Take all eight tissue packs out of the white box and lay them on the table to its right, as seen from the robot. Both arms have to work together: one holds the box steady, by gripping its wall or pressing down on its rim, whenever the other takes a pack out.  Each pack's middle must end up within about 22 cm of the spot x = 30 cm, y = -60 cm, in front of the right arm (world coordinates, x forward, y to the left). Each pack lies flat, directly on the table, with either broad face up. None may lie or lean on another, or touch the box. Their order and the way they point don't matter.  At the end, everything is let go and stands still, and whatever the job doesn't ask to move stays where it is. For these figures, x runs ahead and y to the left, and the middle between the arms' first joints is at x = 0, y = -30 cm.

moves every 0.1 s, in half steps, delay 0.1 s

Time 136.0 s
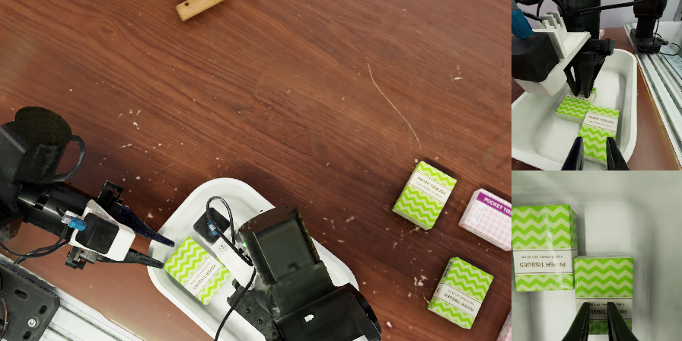C578 R500688255474595520565502576017 L474676258587530461458506409020

R504406495486500478540 L490528503499492514500
R486394524495500482540 L490528503499492514500
R485428515498500488528 L492528502499494514500
R497468499494500489508 L492528502499494514500
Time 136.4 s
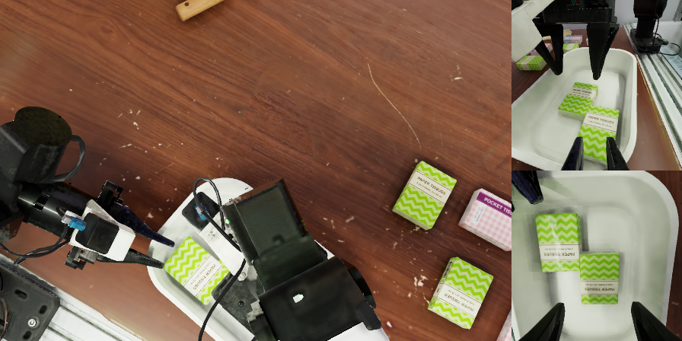C578 R499674257481597515565501576064 L474676258587530461458506409020

R512494484492502490500 L490528503499492514500
R509496488496502493500 L490528503499492514500
R502488499 L490528503499492514500
R500486504 L492528502499494514500
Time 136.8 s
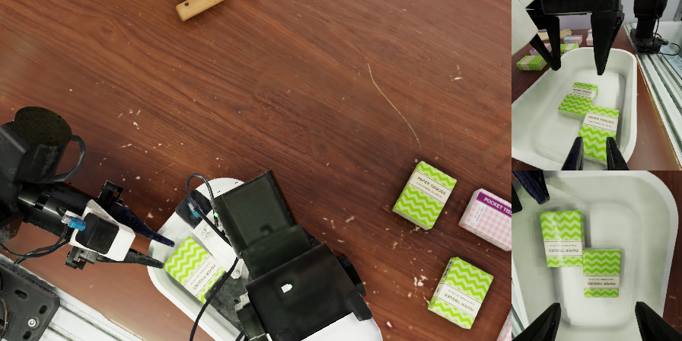C578 R500674255485598511565502576069 L474676258587530462458506409020

R498486505 L492528502499494514500
R497486506 L492528502499492514500
R497488506 L490528503499492514500
R496490505 L490528503499492514500
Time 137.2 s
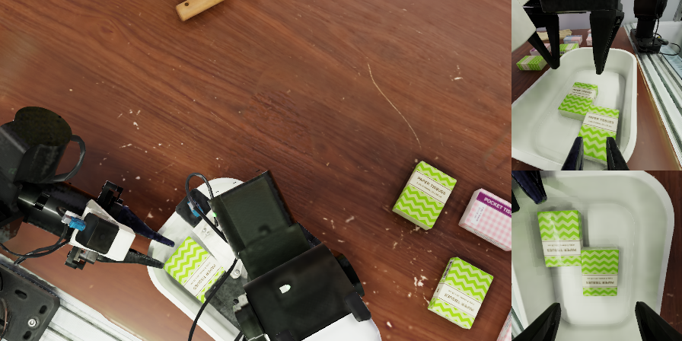C578 R500673256486598511566501576069 L474676258587530462458506409020

R499492503 L490528503499492514500
R498492501 L492528502499494514500
R498494501 L492530502499494514500
R498494501 L490528503499492514500
R498494501 L490528503499492514500
R500496500 L490528503499492514500
L492528502499494514500
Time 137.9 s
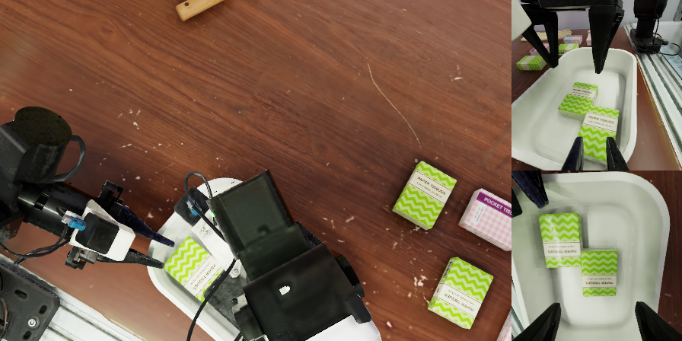C578 R500672256486598512566500576069 L474676258587530461458506409020

L492528502499494514500
L490528503499492514500
L490528503499492514500
R498520505 L490528503499492514500
R495536512501500502500 L492528502499494514500
R495556512 L492528502499494514500
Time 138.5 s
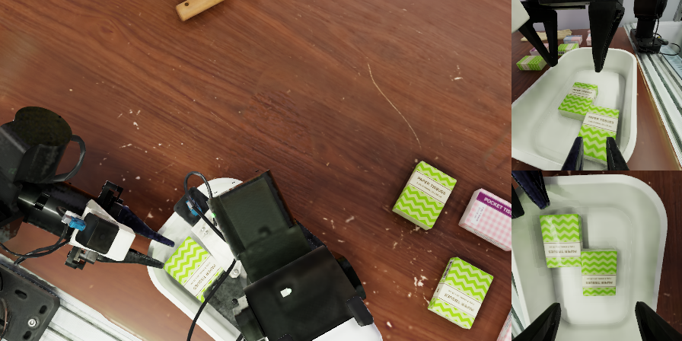C578 R500672256485598513566500575069 L474676258587530461458506409020

R498576508 L490528503499492514500
R501570502 L490528503499492514500
R501568502 L490528503499492514500
R501560502 L492528502499494514500
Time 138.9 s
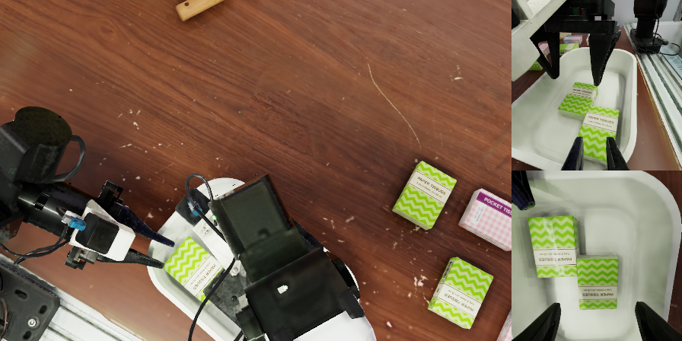C578 R499678257485598514566499575069 L474676258587530461458506409020

R502554499495500498500 L492528502499494514500
R503556496494500497500 L490528503499492514500
R504554495494500497500 L490528503499492514500
R505550493495500498500 L490528503499492514500
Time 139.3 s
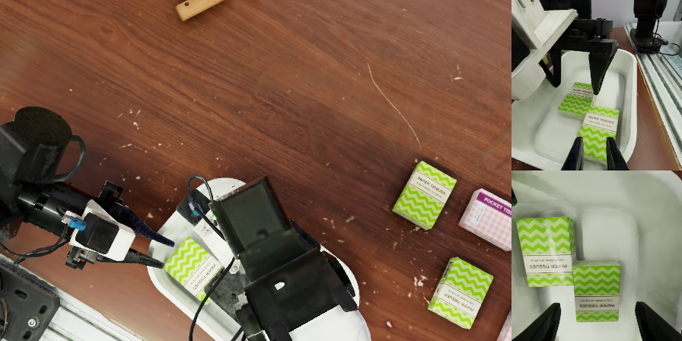C578 R499682258485598515566499575069 L474676258587530461458506409020

R505550493494500497500 L492528502499494514500
R505548493492500498500 L492528502499494514500
R505548493492500498500 L490528503499492514500
R508548489492500498500 L490528503499492514500
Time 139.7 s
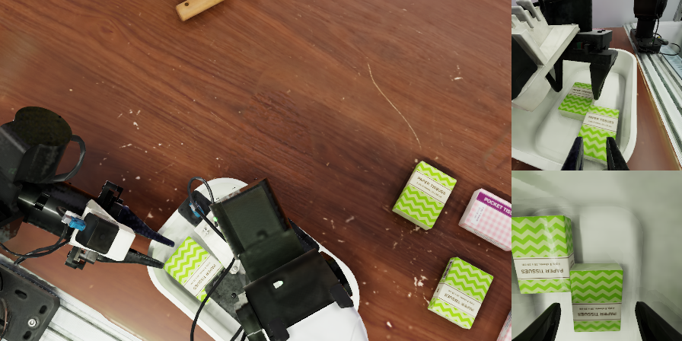C578 R499685258485598515566499575069 L474676258587530461458506409020

R508546486492500498500 L490528503499492514500
R507542487492500498500 L492528502499494514500
R508536489492500498500 L492528502499494514500
R506534490492500498500 L490528503499492514500
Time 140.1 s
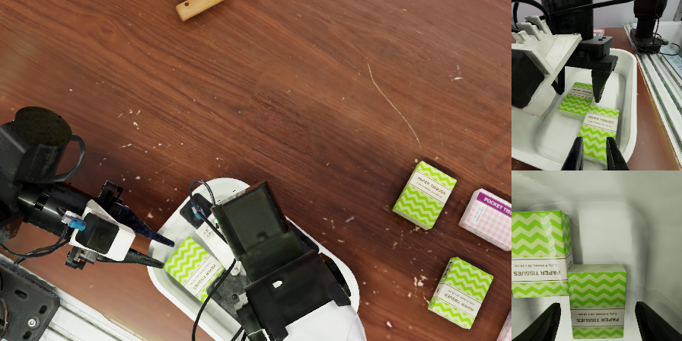C578 R499687258485598514566499575069 L474676258587530461458506409020

R508532489492500498500 L490528503499492514500
R508532489492500498500 L490528503499492514500
R508532489492500498500 L492528502499494514500
R506528490492500498494 L492528502499494514500
R503516494495500498494 L492528502499492514500
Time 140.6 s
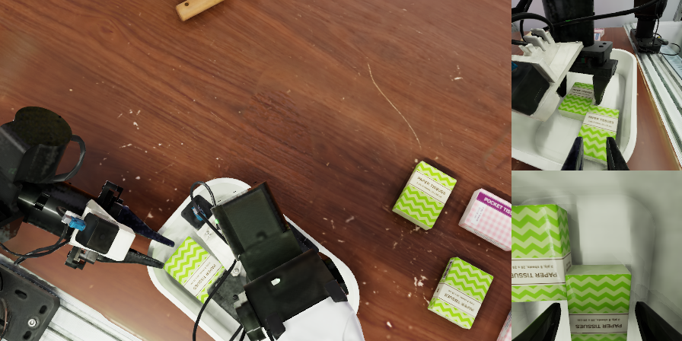C578 R500690257486598512566500576068 L474676258587530461458506409020

R499504498498500501488 L490528503499492514500
R500500500501500502488 L490528503499492514500
R500498500500500500488 L490528503499492514500
R500498500500500500488 L492528502499494514500
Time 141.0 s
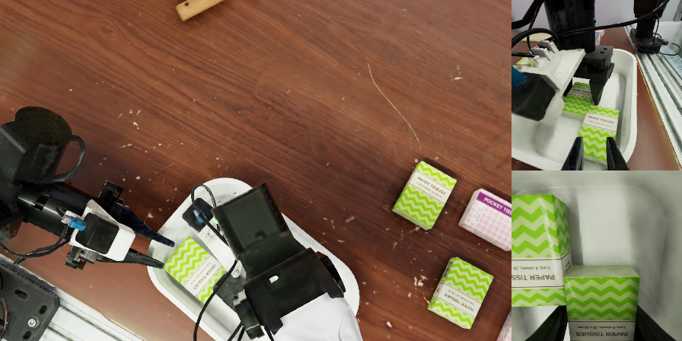C578 R500691256486598511565501576053 L474676258587530461458506409020

R500496500500500500488 L492528502499494514500
R500496500500500500488 L490528503499492514500
R500496500500500500488 L490528503499492514500
R500496500500500500488 L490528503499492514500
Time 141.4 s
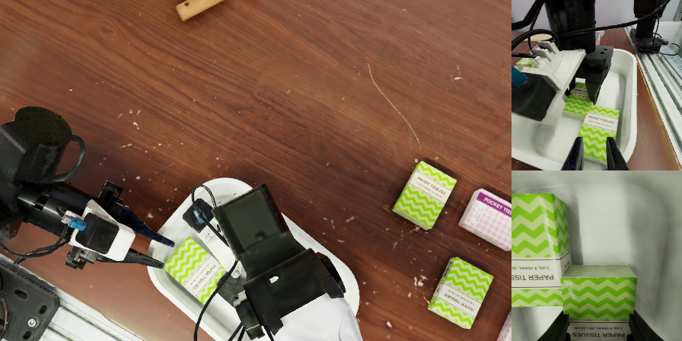C578 R500692256486598511565501576042 L474676258587530461458506409020

R500496500500500500494 L492528502499494514500
R499496503500500500494 L492528502499494514500
R499496503503500501494 L490528503499492514500
R499496503503500501504 L490528503499492514500
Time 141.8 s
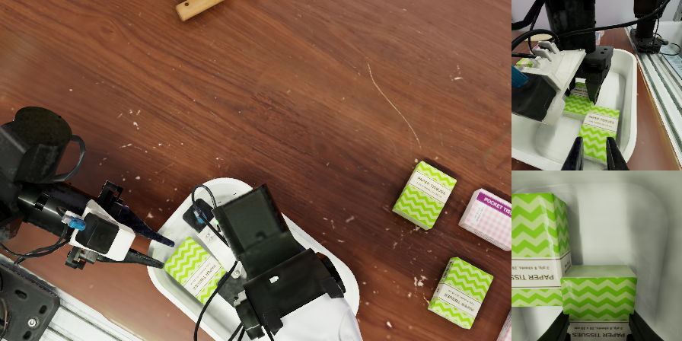C578 R500691256486598511565501576042 L474676258587530461458506409020

R499496503 L490528503499492514500
L492528502499494514500
L492528502499494514500
L490528503499492514500
L490528503499492514500
L490528503499492514500
L492528502499494514500
L492528502499494514500
L490528503499492514500
L490528503499492514500
L490528503499492514500
L492528502499494514500
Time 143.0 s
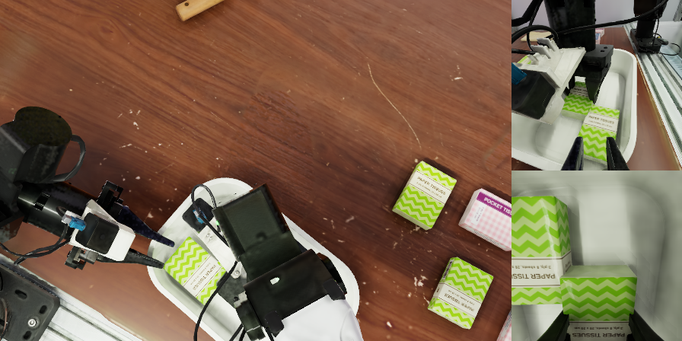C578 R500691256486598511565501576042 L474676258587530461458506409020

L492528502499494514500
L492528502499492514500
L490528503499492514500
R503488494496498497500 L490528503499492514500
R507474487494498497500 L490528503499492514500
R519442480494492497500 L492528502499494514500
R528410480496488497500 L492528502499494514500
R547408477500486500500 L490528503499492514500
R562422468498486501500 L490528503499492514500
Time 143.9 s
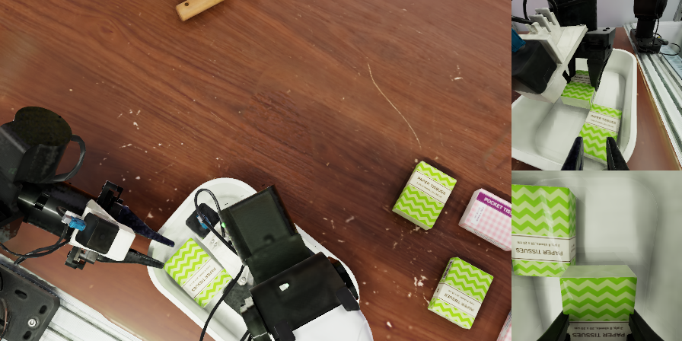C578 R503683254487599510563501577042 L474676258587530461458506409020

R570448457495486498500 L492528502499492514500
R573468446490484499500 L492528502499494514500
R573478442490482499500 L490528503499492514500
R574478443490482499500 L490528503499492514500
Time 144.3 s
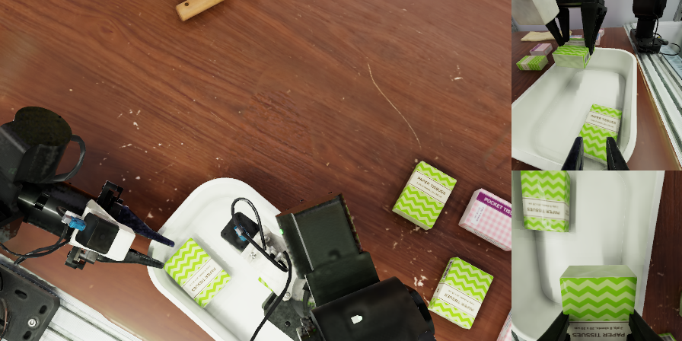C578 R514672250486598513561499580042 L474676258587530461458506409020

R573482446493482499500 L490528503499492514500
R573486446494482501500 L492528502499494514500
R573494446494482501500 L492528502499494514500
R572500449494482501500 L490528503499492514500
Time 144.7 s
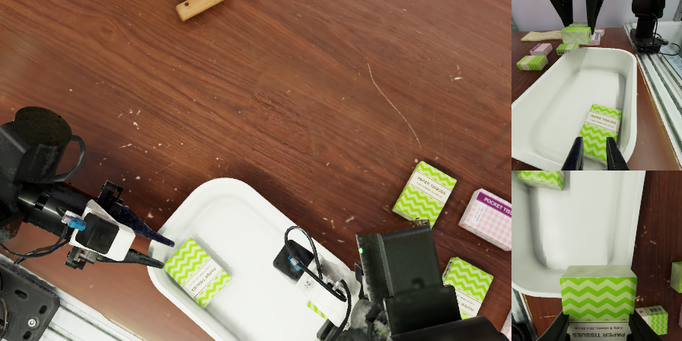C578 R528669244486598512557498582042 L474676258587530461458506409020

R572508452495480503500 L490528503499492514500
R570512453495480503500 L490528503499492514500
R568526458498480501500 L492528502499494514500
R563536465501482502500 L492528502499494514500
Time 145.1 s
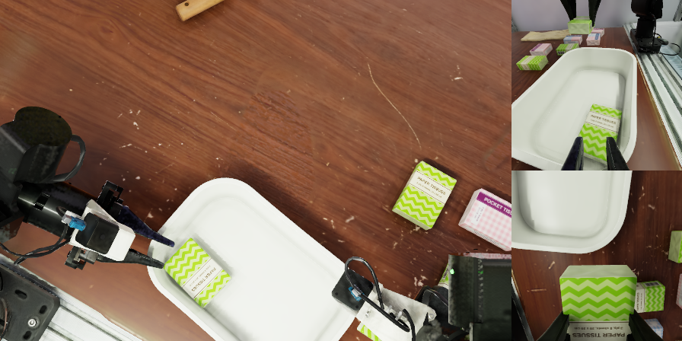C578 R540669239487598512555497583042 L474676258587530461458506409020

R561544474503482501500 L492528502499492514500
R549558485504484503500 L490528503499492514500
R534564495505486502500 L490528503499492514500
R522564499504488503500 L490528503499492514500
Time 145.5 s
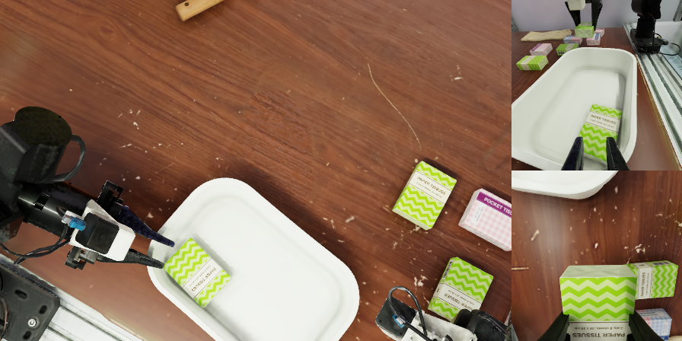C578 R553677232488599512552496585042 L474676258587530461458506409020

R516558505504490503500 L492528502499494514500
R509538509504492503500 L491530500499494514500
R501532502500494504500 L490528503499492514500
R495528498497496506500 L490528503499492514500
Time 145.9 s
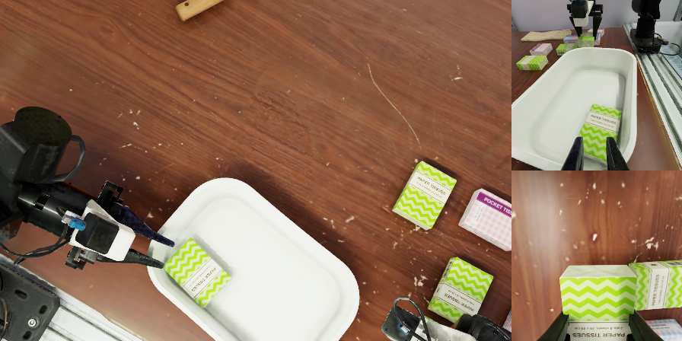C578 R556684232488598513549494587042 L474676258587530461458506409020

R492532490492498507500 L490528503499492514500
R491532487490500508500 L492528502499494514500
R491528487490500508500 L492528502499494514500
R491526487490500508500 L490528503499492514500
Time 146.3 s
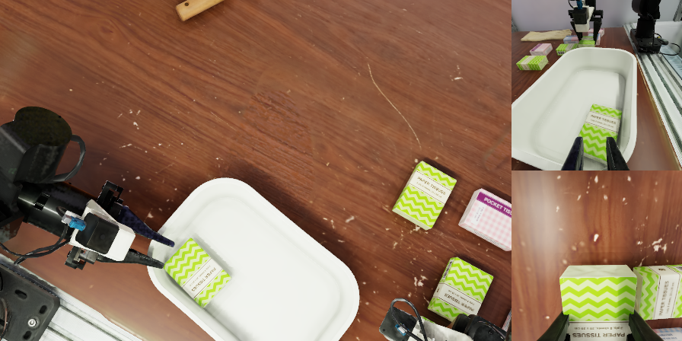C578 R556688231488598513549495587042 L474676258587530461458506409020

R491526487490500508500 L490528503499492514500
R490526485490500508500 L490528503499492514500
R491522487492500507500 L492528502499494514500
R492516489493500508500 L492528502499494514500
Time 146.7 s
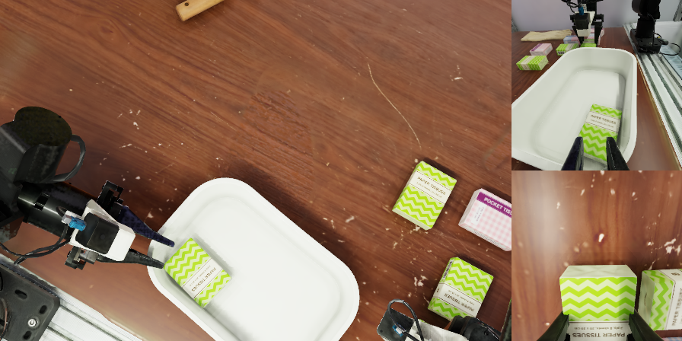C578 R556691230487599511549497587042 L474676258587530461458506409020

R493512492495500507500 L490528503499492514500
R493510492495500507500 L490528503499492514500
R491510491492500507500 L490528503499492514500
R490510490492500507500 L492528502499494514500
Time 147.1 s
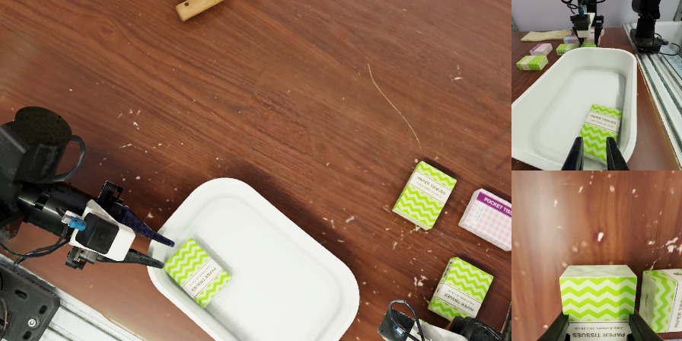C578 R556691231487599511549497587042 L474676258587530461458506409020

R491508491494500506500 L492528502499494514500
R493502492 L490528503499492514500
R494500494 L490528503499492514500
R496502493 L490528503499492514500
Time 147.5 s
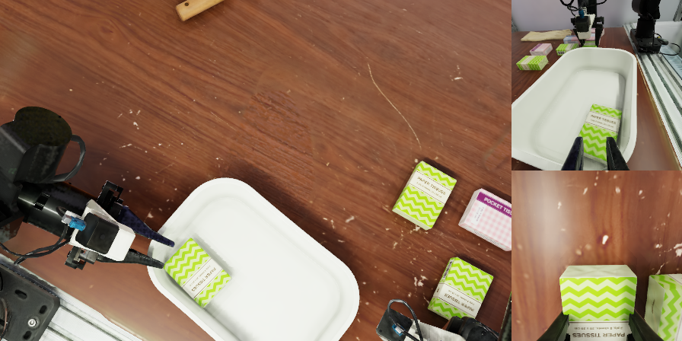C578 R555692230485598509549499587042 L474676258587530461458506409020

R497502495 L492528502499494514500
L492528502499494514500
L490528503499492514500
L490528503499492514500
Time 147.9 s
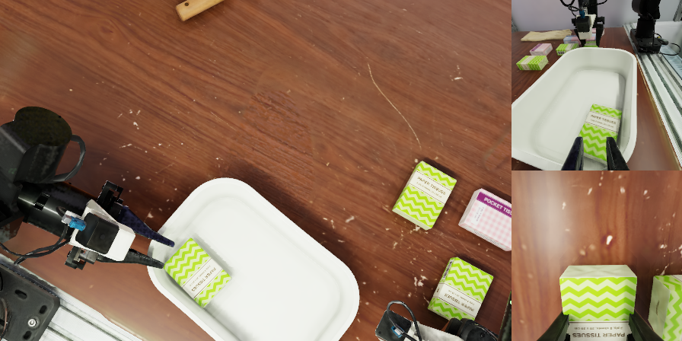C578 R555692229484598509549500587042 L474676258587530461458506409020

L492528502499492514500
R500500500500500500528 L492528502499494514500
R502500499500500500528 L490528503499492514500
R500500500500500500517 L490528503499492514500
L490528503499492514500
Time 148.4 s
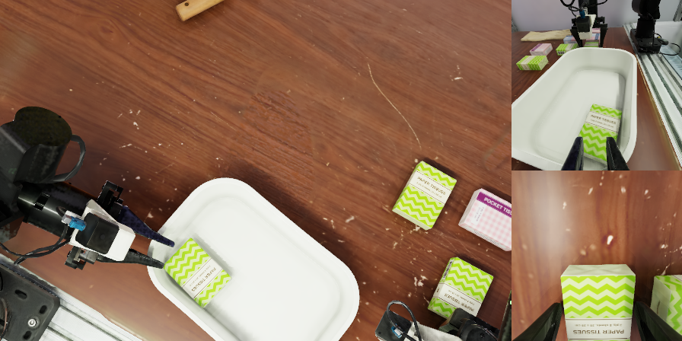C578 R555692229484598509549500587068 L474676258587530461458506409020

L492528502499494514500
L492528502499494514500
R497484495496500502500 L490528503499492514500
R494468489495500503500 L490528503499492514500
R471446502498504508494 L490528503499492514500
R452426524506506511494 L492528502499494514500
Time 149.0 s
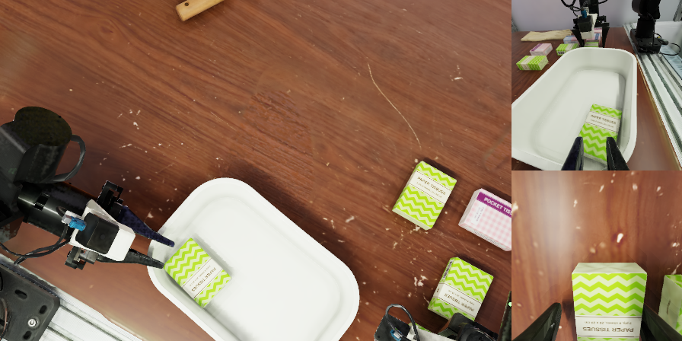C578 R554691227483598505549504587067 L474676258587530461458506409020

R433422537509506513489 L492528502499494514500
R423432538509508513492 L492528502499492514500
R425442534508508514500 L490528503499492514500
R426446536508508514493 L490528503499492514500
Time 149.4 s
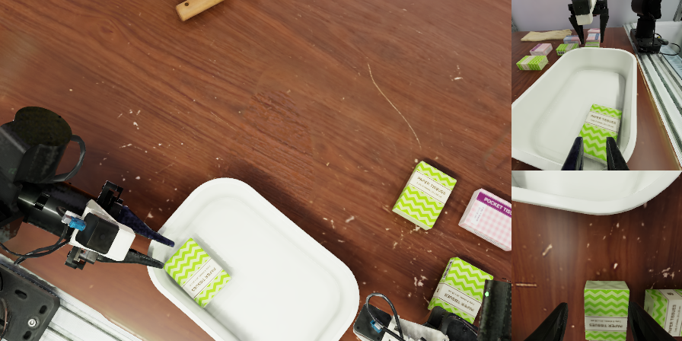C578 R544682232478597508548504588056 L474676258587530461458506409020

R426442540509508513493 L490528503499492514500
R426440543513506511500 L492528502499492514500
R423444547514506513492 L491530500499494514500
R421450548514506513492 L490530503499492514500
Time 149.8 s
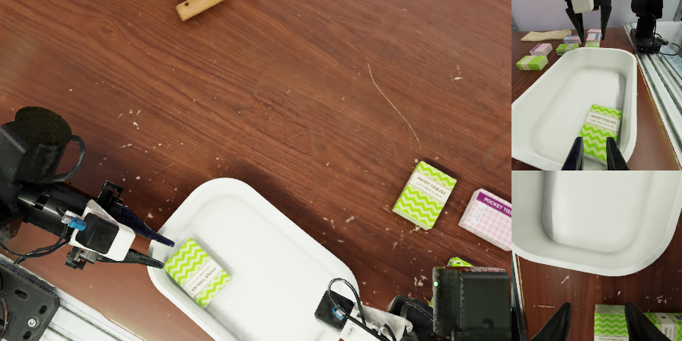C578 R532676236473596510547505588048 L474676258587530461458506409020

R420452553517506514500 L490528503499492514500
R442462548515506510500 L490528503499492514500
R441468551516506512493 L492528502499494514500
R431470554517504514493 L492528502499494514500
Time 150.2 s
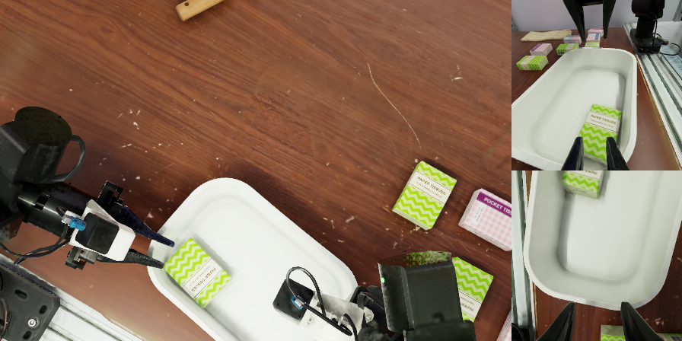C578 R522672239468594512547505588040 L474676258587530461458506409020

R412468560518502515500 L490528503499492514500
R432468555517502514500 L490528503499492514500
R432470558519504514492 L492528502499492514500
R426474557519504514492 L492528502499494514500
